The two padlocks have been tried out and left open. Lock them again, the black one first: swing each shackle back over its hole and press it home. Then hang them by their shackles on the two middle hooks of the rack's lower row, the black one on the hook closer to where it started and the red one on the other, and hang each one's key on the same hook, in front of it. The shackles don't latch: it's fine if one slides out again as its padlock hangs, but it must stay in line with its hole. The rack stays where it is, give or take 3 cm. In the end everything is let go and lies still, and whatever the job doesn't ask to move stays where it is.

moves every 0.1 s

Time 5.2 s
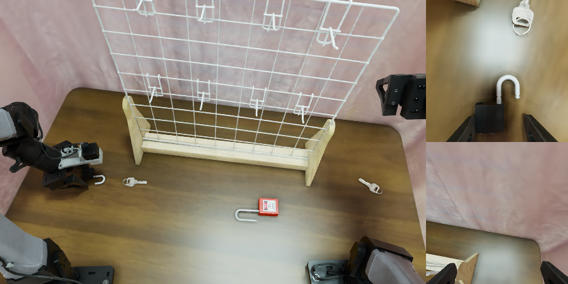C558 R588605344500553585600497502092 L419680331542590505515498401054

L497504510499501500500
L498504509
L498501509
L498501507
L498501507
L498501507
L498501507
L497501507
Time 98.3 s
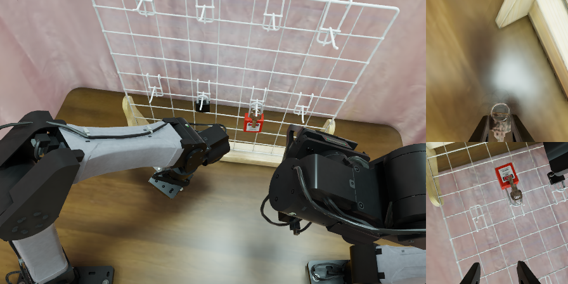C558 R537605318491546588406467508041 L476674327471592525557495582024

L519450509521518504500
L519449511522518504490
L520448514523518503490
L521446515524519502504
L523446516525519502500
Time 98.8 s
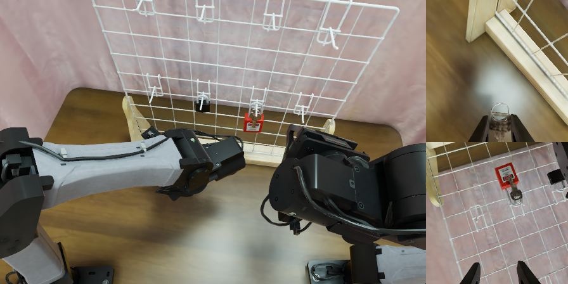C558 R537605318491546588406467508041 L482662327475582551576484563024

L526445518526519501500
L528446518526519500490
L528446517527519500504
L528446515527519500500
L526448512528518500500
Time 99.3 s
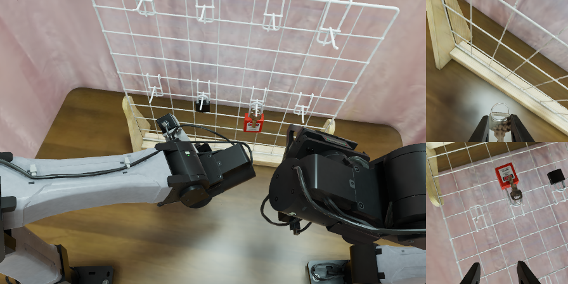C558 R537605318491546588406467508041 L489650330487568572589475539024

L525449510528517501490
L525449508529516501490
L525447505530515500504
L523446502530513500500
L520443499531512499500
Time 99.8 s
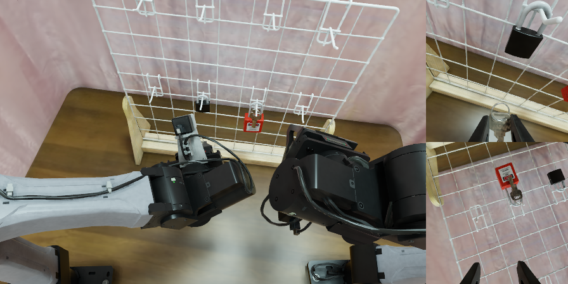C558 R537605318491546588406467508041 L495641331501545589597478510024

L518441496531510499500
L511440495530508499500
L507437495528506498500
L501438498526503498500
L497439499524501497490
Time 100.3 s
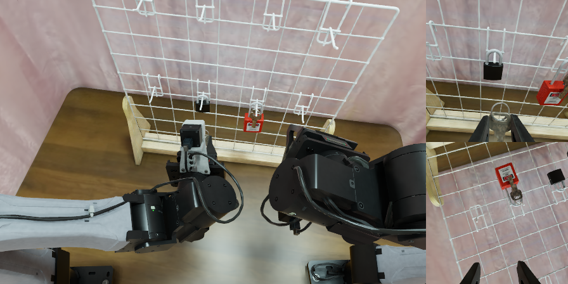C558 R537605318491546588406467508041 L498630329512515598599492489024

L494446502521500497490
L492451504518499497504
L494459506513498494500
L497466507509497492500
L498475510506496492500
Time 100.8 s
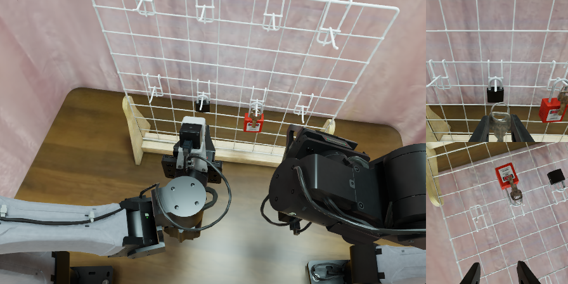C558 R537605318491546588406467508041 L496622329513501599599500487024

L499484511503496493490
L501487509502497494504
L502486507502498493500
L502484505502499492500
L503483504502499492490
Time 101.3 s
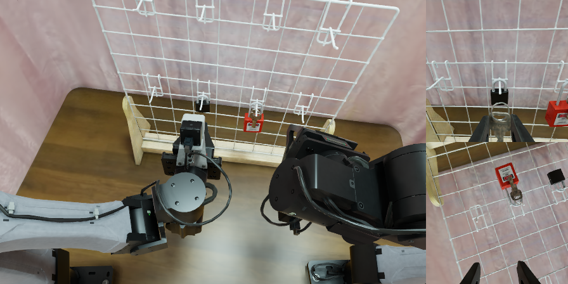C558 R537605318491546588406467508041 L495623331510500600599502490024

L503483504503499491490
L503483504503499491504
L503484503502500492500
L502487502502500494500
L501492501501500496500
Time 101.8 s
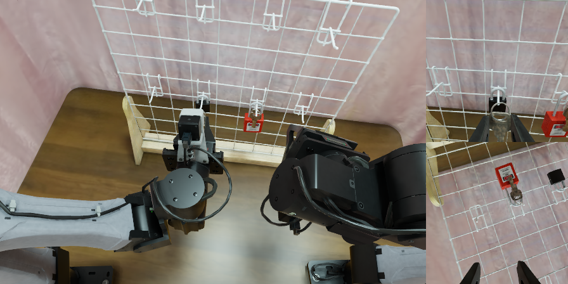C558 R537605318491546588406467508041 L496619332509498600600496491024

L500496500
hold
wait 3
L501501502
L502504503499499501500
L503505504
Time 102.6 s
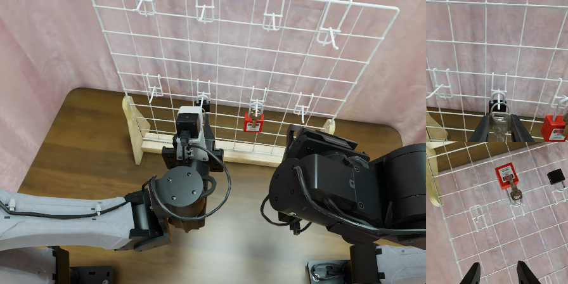C558 R537605318491546588406467508041 L496618333508497600599494491024

L504507504499499503500
L504511504499499504490
L504511503499500504504
L503510503499500503500
L502506502
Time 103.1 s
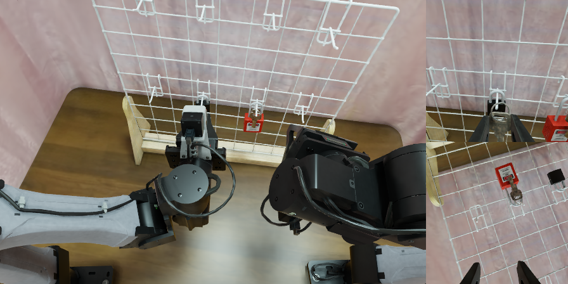C558 R537605318491546588406467508041 L497619334507498600600496493024

L502505501499500502490
L503505501
L503505501499500502504
L502507500
L502507500
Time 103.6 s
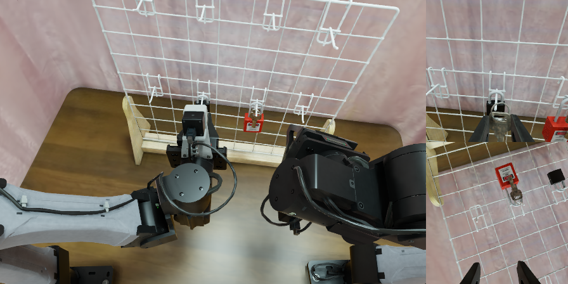C558 R537605318491546588406467508041 L497620334507498600600496493024

L501505500
L500504500
L500502500
hold
hold
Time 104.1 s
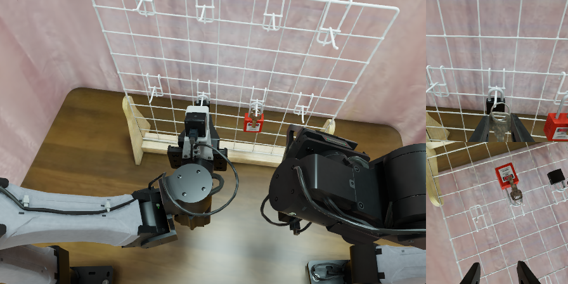C558 R537605318491546588406467508041 L497621335507499600600498493024

hold
hold
hold
L500501500
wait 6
L498501502
L496501504500499500490
L494501505500498500490
L494500506500498500504
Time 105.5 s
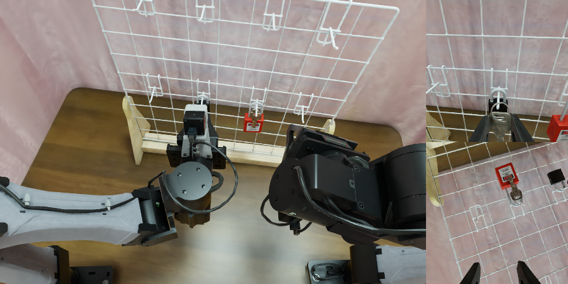C558 R537605318491546588406467508041 L497621336506499600600498494024

L495500504
L496501503
L500501503
L502502504500499501500
L503503505
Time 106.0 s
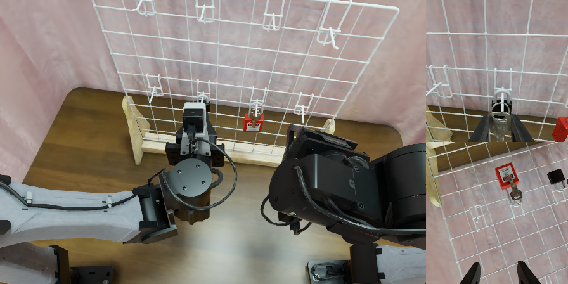C558 R537605318491546588406467508041 L496622337504499600600499496024

L503502506
L502498507501499499500
L502497507501499499500
L503497506501499499500
L503497506
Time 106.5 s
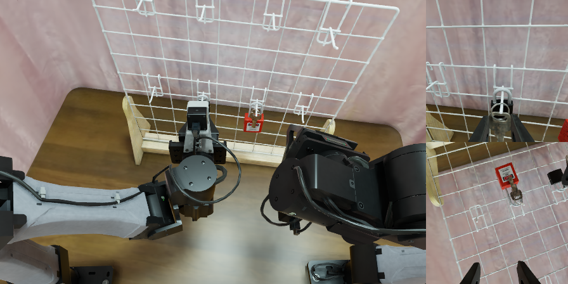C558 R537605318491546588406467508041 L496624339502500600600501498024

L502499504500499500500
L502501503
L502500502
hold
hold
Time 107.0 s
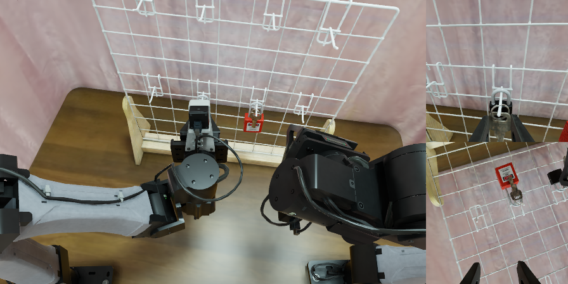C558 R537605318491546588406467508041 L497624340501500600600501499024

hold
L500501501
L500502501500500501490
L500502500500500501504
L500502500
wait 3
L500502500500500501490
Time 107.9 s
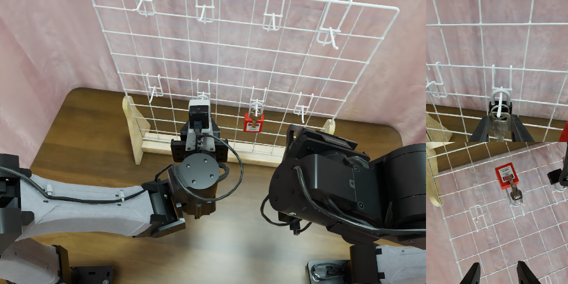C558 R537605318491546588406467508041 L497624340501500600600500499024

hold
L500502500500500501504
hold
hold
L499502500499500502517
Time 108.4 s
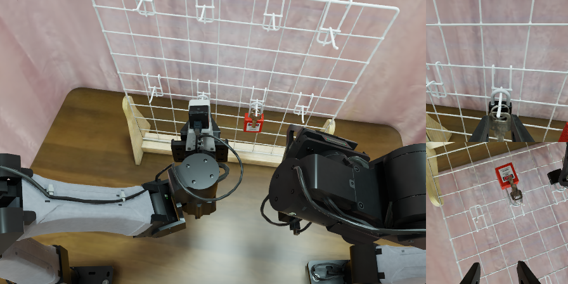C558 R537605318491546588406467508041 L497624340501499600600500499027

L500502500499500502517
L500501500499500502511
hold
hold
hold
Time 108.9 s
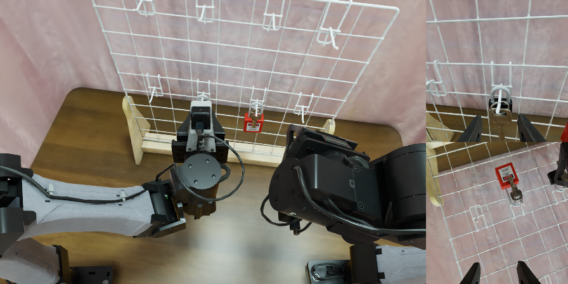C558 R537605318491546588406467508041 L497625340501501600600502499040

L500498499
L500497498
L499497492501503498500
L499497485501505498500
L497497475501507498500
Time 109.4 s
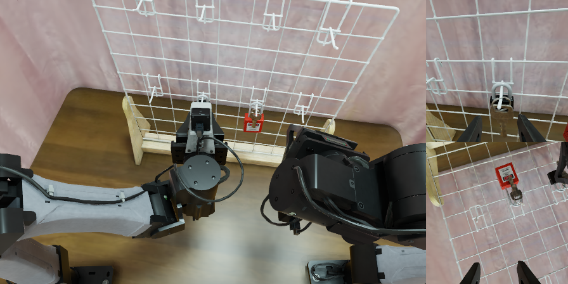C558 R537605318491546588406467508041 L496627339502501600600504498040

L497494470501509497500
L498491469501510496500
L498492477501507496500
L496497481501505498500
L496501484500504499500
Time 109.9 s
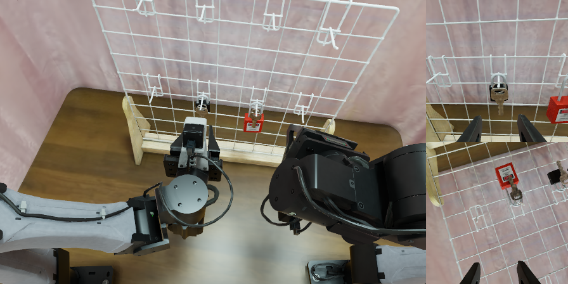C558 R537605318491546588406467508041 L496626331510501599599503490040

L495501484500503499500
L494498485501502497500
L493500487
L492502488500499498500
L491500488500498497500
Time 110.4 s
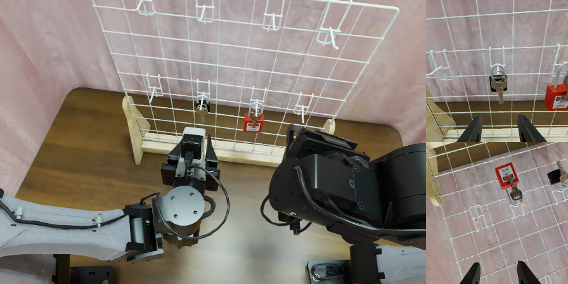C558 R537605318491546588406467508041 L495627328512501599599505488040

L493498490501499496500
L493498492501499496500
L494498494500500496500
L495497494500500496500
L496496494501500496500
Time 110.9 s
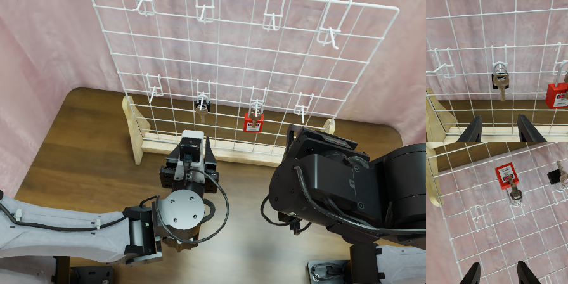C558 R537605318491546588406467508041 L494628327511501599599505489040

L496497494501500496500
L496497495500500497500
L497496498
L498496499
hold
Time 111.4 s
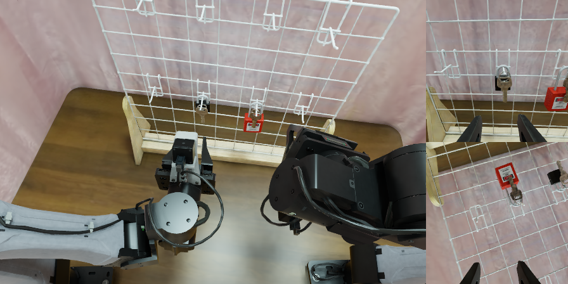C558 R537605318491546588406467508041 L493626326511500599599501489040

L501504500
L501504500
L501503500
L501503500
L501502500
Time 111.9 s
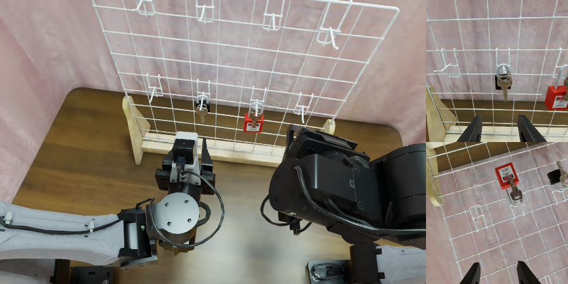C558 R537605318491546588406467508041 L493626326510501599599502490040

L502502500
hold
hold
hold
hold
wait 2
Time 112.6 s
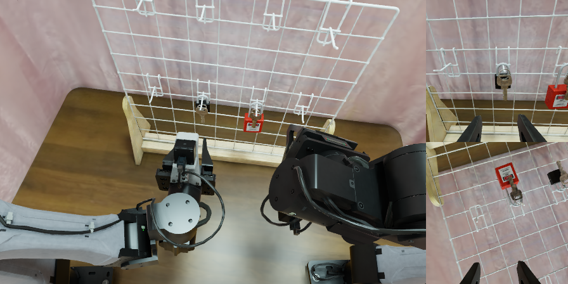C558 R537605318491546588406467508041 L493627326510501599599502489040

done
